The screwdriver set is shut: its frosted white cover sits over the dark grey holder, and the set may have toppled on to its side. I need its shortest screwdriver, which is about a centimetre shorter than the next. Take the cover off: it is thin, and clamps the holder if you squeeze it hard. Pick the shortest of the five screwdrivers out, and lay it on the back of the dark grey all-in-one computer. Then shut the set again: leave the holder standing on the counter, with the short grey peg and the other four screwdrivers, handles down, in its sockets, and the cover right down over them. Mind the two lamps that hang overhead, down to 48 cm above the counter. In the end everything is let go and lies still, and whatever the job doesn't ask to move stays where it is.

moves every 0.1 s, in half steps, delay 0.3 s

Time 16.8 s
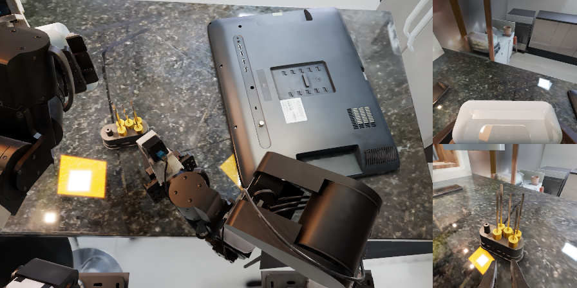C568 R477661315441522577579496562018 L437612336469541586593496535089

R498498522502508504500 L496510516500520502490
R498500518500506504500 L507508511500518502490
R500498516500506504500 L513506507502514502490
R501498514500504504500 L510504505502512502490
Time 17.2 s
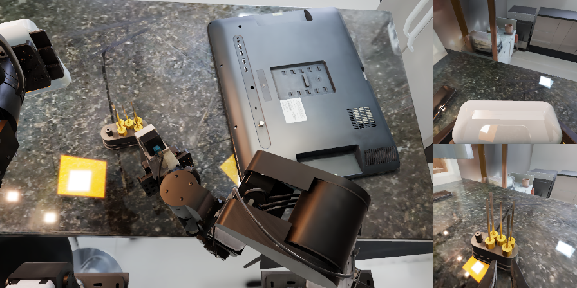C568 R477660318446520582583496556018 L427613337472543586594496533089

R501498514 L506504503502508502490
R500498516 L504504502502508502490
R499498512 L502506500
R499500508 L502506500
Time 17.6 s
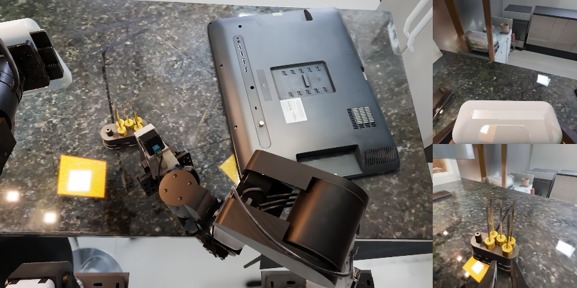C568 R477660318446520582583496555018 L428613338475543587596496529089

hold
L500496500
L500496498
R498496500
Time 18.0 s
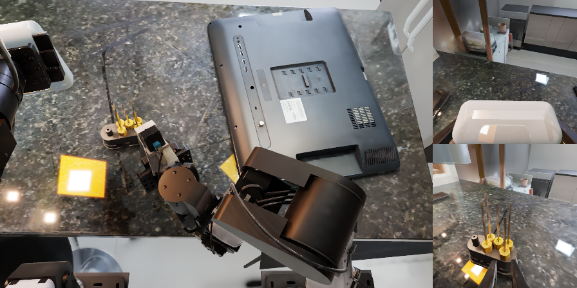C568 R477660320447520583584497554018 L428615339478543588597497526089

R498496500
R500496500
hold
hold
